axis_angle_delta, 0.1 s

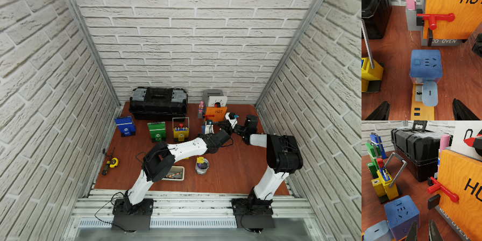R 442 -187 145, 53 82 -23, 84 -54 1, 13. L 360 -96 136, 78 -4 -63, -2 -100 4, 73. Camera -117 68 885, 62 0 -78, 0 -100 1

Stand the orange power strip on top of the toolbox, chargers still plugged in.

right position: 0.0 -0.2 0.0; rotation: -0.08 -0.06 -0.99 0.3; gripper: 1.3
left position: -0.7 -0.2 -4.1; rotation: 0.36 0.93 -0.09 7.2; gripper: 7.4
